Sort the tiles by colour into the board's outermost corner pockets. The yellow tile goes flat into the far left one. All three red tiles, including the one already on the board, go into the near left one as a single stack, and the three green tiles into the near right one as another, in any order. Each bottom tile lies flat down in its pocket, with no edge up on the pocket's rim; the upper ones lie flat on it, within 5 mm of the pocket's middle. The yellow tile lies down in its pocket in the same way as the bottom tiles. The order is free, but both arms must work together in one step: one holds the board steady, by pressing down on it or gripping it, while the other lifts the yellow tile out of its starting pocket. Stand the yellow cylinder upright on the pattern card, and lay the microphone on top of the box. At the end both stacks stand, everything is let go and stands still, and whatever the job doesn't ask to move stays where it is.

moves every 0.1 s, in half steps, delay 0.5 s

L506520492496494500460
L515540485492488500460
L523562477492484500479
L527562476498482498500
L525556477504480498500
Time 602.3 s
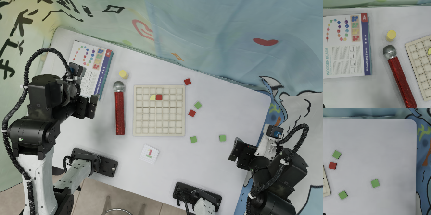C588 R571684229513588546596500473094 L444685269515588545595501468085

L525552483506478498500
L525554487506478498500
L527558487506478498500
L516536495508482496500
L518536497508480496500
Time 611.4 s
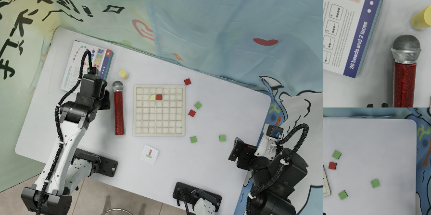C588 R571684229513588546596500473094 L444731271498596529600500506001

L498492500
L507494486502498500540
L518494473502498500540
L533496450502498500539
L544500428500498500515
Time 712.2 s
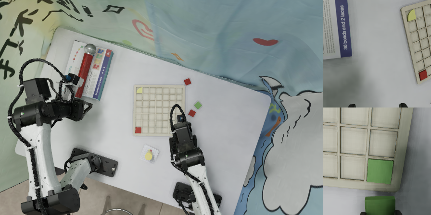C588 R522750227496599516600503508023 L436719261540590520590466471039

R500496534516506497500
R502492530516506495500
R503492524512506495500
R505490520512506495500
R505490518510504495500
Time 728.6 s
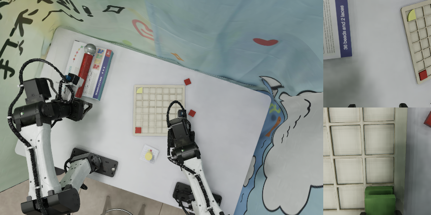C588 R521754232499598519600501499023 L436719261540590520590466471039

hold
hold
hold
R500500498500500500514
R500498500500500500512
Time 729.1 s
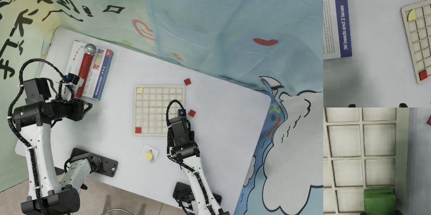C588 R521754232500598518600501499023 L436719261540590520590466471039

R500498500500500500507
hold
hold
hold
R502482500
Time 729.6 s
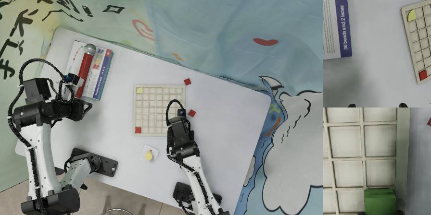C588 R521754232500598518600501499035 L436719261540590520590466471039

R502466500
R506452504500484500509
R512446505500470498509
R527448516500456498505
R541452526500450500500
R550464537500448500500
R550480539500442500500
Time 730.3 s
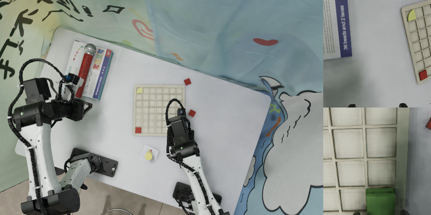C588 R520752234500598518600500500038 L436719261540590520590466471039

R542498534496440498500
R538508530496438500500
R530510528498438500500
R526510528500438502500
R519514525502438502500
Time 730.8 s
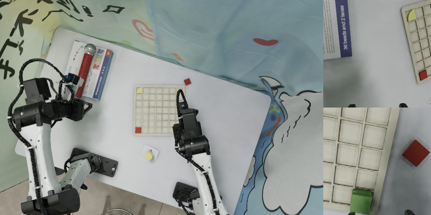C588 R528743242496598520597498526043 L436719261540590520590466471039

R515516523502440502500
R511518517504440504500
R507518516506442504500
R503520514506448502500
R499518516508456502500
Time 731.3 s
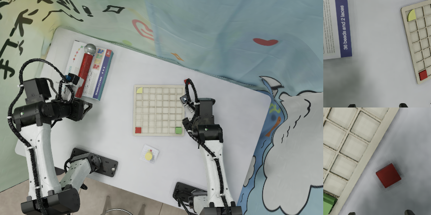C588 R535745249492598517582497557043 L436719261540590520590466471039

R497516518508462502500
R499512518510470503500
R501512522510482503500
R501514522510490505500
R501514520508496504500
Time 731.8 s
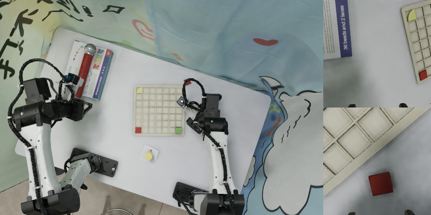C588 R537749250488598512559497580043 L436719261540590520590466471039

R501512516506498504500
R501508512504500504500
R502506508504500506500
R502504508504500506500
R502504508504502506500
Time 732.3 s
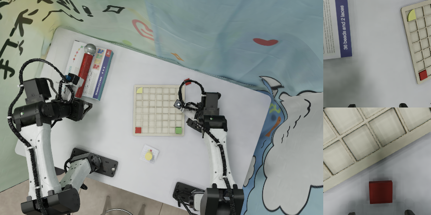C588 R537752252487598513549495587043 L436719261540590520590466471039

R502504508
R500504504
hold
hold
hold
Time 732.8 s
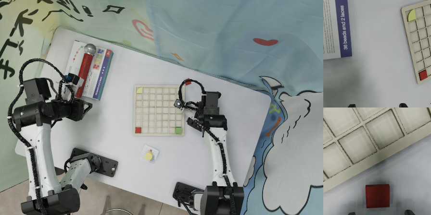C588 R537752252486598514548495587043 L436719261540590520590466471039

R500502496
R500502496
R500502496
R500502496
R500502496
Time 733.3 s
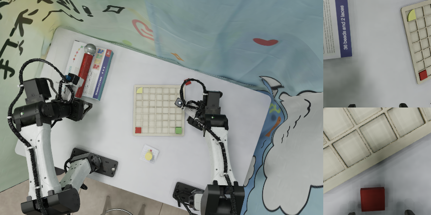C588 R537752254484598515549494587043 L436719261540590520590466471039

R500502496
R500516492494500500500
R503528490490500499500
R503536486488500499500
R503534486488500499500
R503522490494498500500
R502514494
R500508496498498498495
R500506496498498498495
R500504496498498500492
R500504498498498498492
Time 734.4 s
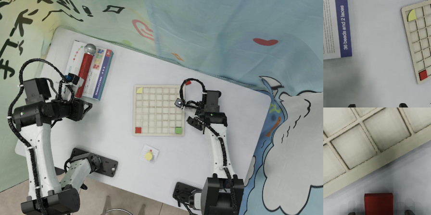C588 R537757252484598509549500587043 L436719261540590520590466471039

R500504498498498498492
R500504498498500500492
R502504498498500498492
R502504498498500498492
R500504498498500498492
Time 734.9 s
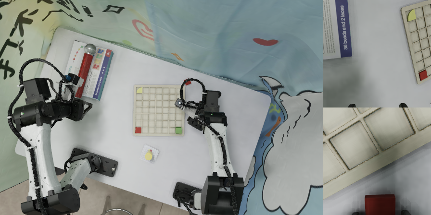C588 R537758252484598509549500587033 L436719261540590520590466471039

R502504498498500498492
R502504498498500498495
R504504498498500498495
R502486498498500498506
R502468498
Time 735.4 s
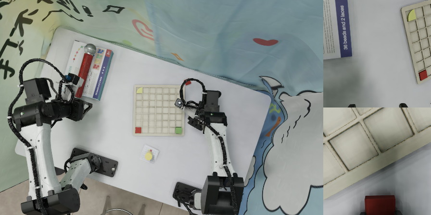C588 R537758252483598510549500587023 L436719261540590520590466471039

R488434493500492498500
R475402489500486498500
R449404481502482498500
R426414470504480500500
R416432461504482500500
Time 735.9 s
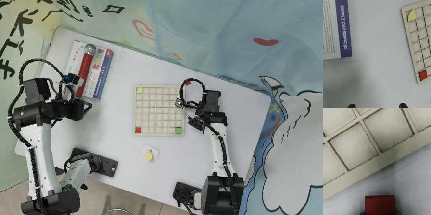C588 R537758252483598509549500587023 L436719261540590520590466471039

R416450461502486500500
R418462459502490500500
R418468457502492500500
R420470457502494500500
R422468462504494500500
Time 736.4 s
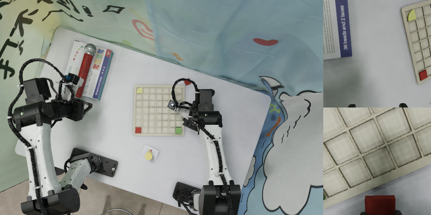C588 R527749250483598507538500593023 L436719261540590520590466471039

R422468466506494500500
R422470468508494502500
R420468469508494502500
R421468475510496503500
R421472479510494505500
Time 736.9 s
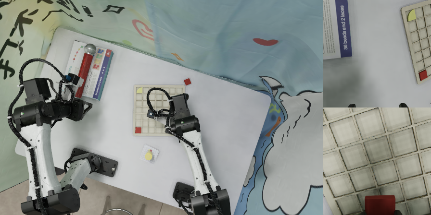C588 R509748244481598503526502597023 L436719261540590520590466471039

R424472490512492505500
R438474498512494505500
R443482509514494507500
R451490513512494507500
R455496515512492505500
